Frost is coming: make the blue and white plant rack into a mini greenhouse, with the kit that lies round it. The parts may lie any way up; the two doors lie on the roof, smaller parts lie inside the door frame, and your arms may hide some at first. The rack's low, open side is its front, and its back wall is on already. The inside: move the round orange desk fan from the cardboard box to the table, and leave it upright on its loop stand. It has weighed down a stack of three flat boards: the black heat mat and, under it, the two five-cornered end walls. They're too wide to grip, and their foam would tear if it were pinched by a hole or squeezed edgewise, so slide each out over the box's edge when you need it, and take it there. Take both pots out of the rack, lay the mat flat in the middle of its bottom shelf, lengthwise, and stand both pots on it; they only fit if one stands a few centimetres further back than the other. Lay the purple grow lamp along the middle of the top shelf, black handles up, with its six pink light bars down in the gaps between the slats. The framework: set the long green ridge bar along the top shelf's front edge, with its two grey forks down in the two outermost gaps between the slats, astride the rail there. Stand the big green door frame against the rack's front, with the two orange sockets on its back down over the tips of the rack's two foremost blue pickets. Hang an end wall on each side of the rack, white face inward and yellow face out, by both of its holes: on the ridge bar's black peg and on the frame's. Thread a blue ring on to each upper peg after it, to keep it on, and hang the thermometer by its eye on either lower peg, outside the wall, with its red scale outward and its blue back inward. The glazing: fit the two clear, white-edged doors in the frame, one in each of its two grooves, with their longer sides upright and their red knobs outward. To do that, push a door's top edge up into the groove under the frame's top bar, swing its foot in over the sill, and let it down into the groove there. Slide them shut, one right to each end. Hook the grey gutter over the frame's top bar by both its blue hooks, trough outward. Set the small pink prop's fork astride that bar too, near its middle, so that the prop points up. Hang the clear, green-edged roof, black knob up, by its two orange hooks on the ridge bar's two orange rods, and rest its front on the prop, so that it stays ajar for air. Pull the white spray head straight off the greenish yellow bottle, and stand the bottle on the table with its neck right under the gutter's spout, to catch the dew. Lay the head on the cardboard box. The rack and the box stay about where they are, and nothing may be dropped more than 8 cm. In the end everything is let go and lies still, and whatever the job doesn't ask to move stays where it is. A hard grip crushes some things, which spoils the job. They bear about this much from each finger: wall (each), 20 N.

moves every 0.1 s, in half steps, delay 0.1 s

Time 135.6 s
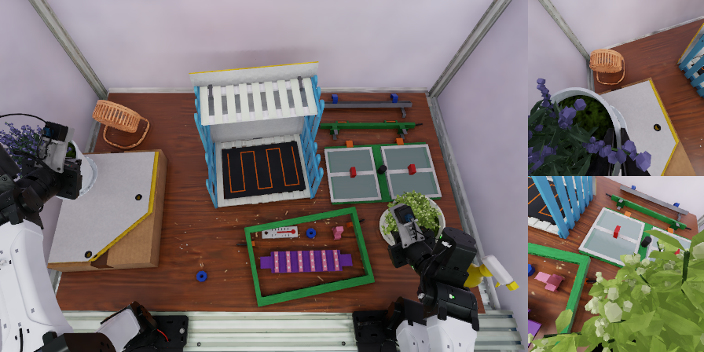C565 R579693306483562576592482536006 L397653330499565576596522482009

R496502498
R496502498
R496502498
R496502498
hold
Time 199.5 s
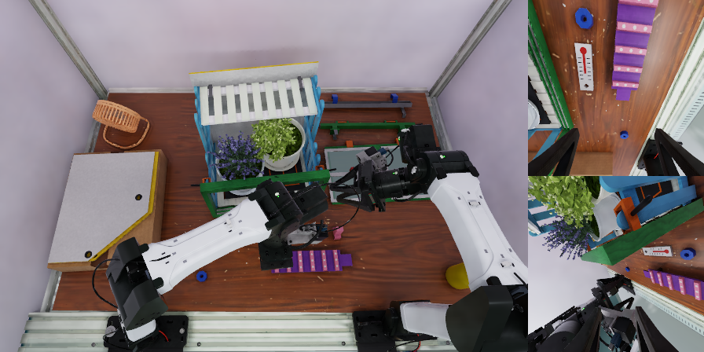C565 R539664317415553504548579463037 L507687290498600497511497401083

R507496504477510511500 L567526504506502492500
R510498507471512513500 L586532502509504491500
R507498504477510511500 L572530500506504492500
R505498503474510512500 L567536495505504494500
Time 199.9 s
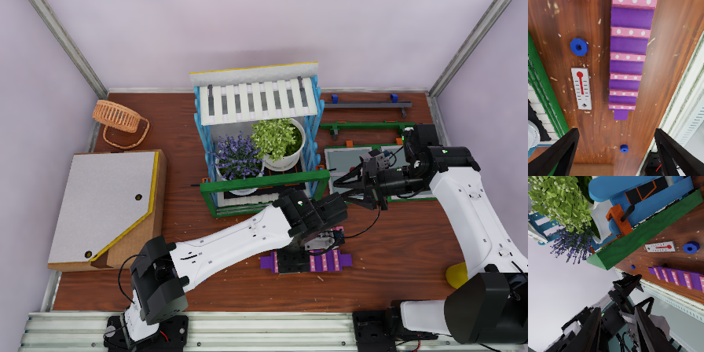C565 R541664319413549503542577452037 L517691289499600499508499400083

R507496504472510511500 L567536495505504494500
R508500506470512512500 L575538492506506492500
R507500504475510510500 L557530493505506494500
R507502504470512512500 L529518496502504496500
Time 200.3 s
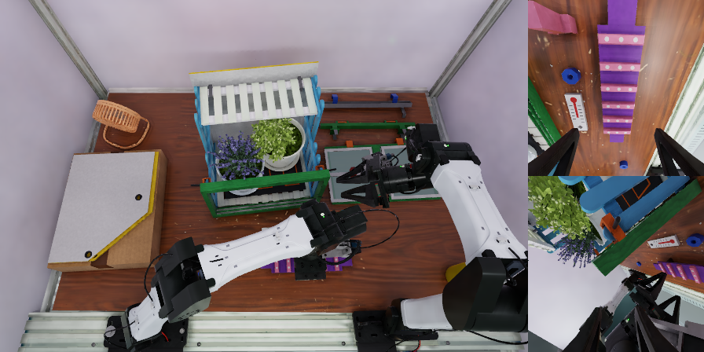C565 R542665320411545502536573442037 L526698287500600500504500400083

R510502507463514515500 L510502503
R513506513455516518500 L505496507
R514508516450518520500 L505496507
R513508515453516519500 L505498507
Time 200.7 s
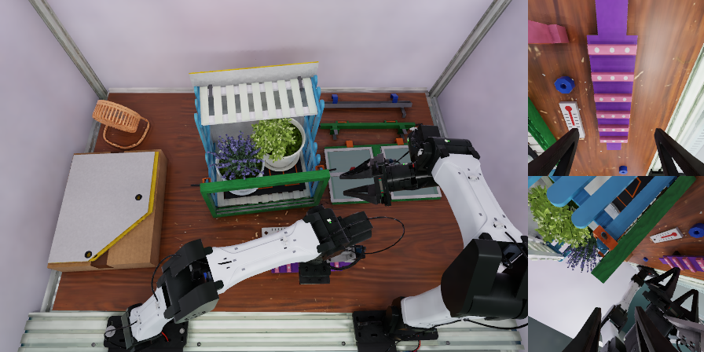C565 R545666323408540502526565428037 L528699285500600500503500400083

R512506512455514518500 L505496507
R507504508464510514500 L505498507
R506504505470508512500 L505496507
R504504502476508508500 L504498506
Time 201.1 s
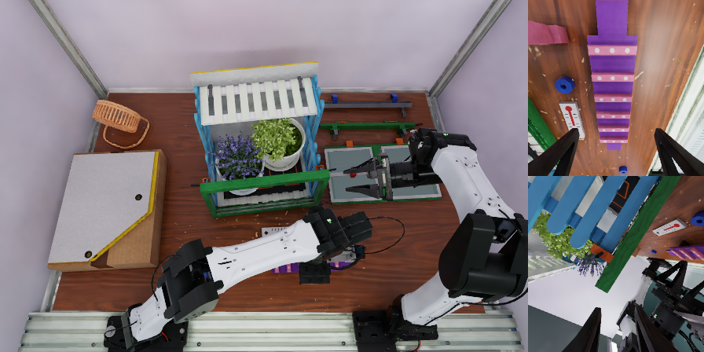C565 R547669327406533502517552416037 L528699285500600500503500400083

R505504503478506509500 L502498505
R505508503479506507500 L500498504
R506510505477506506500
R504508502482504505500 L496498500
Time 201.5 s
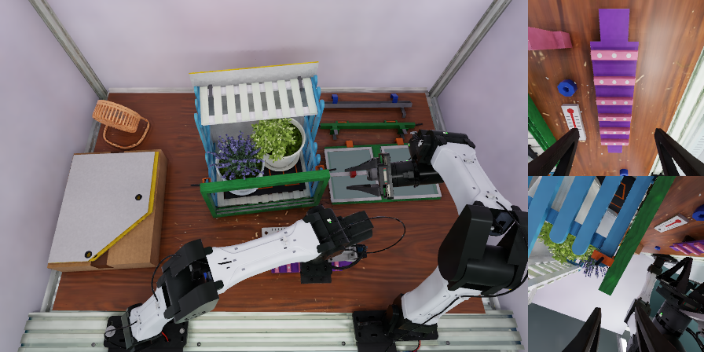C565 R548670328405530502512546412037 L529699286502600501503501400083

R501500498485504504500 L496498498
R498498495489502504500 L496498498
R499498493489502504500 L498496499
R499498493490502502500 L498496499
